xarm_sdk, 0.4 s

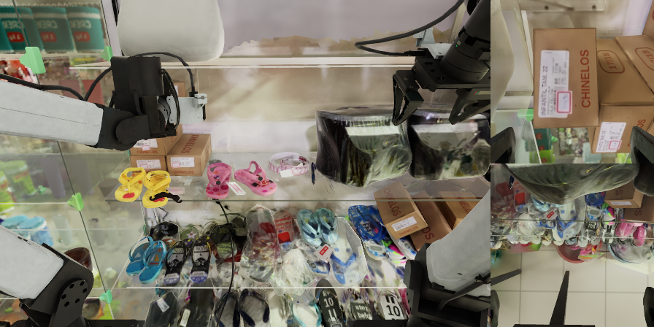R 196 -309 223, 47 2 -88, 4 -100 0, 98. L 354 196 218, 98 20 -3, -3 -1 -100, 79. Camera -250 -3 336, 91 1 -41, 0 -100 -1
right.set_servo_cartesian([195.7, -309.5, 223.3, -179.8, -27.9, 2.0])
right.set_gripper_position(850)
left.set_servo_cartesian([354.2, 195.5, 217.8, -91.8, -0.5, -78.6])
left.set_gripper_position(681)

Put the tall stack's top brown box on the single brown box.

right.set_servo_cartesian([195.8, -309.5, 223.4, -179.8, -27.9, 2.0])
left.set_servo_cartesian([360.4, 192.6, 220.8, -90.5, 0.8, -79.6])
left.set_gripper_position(675)
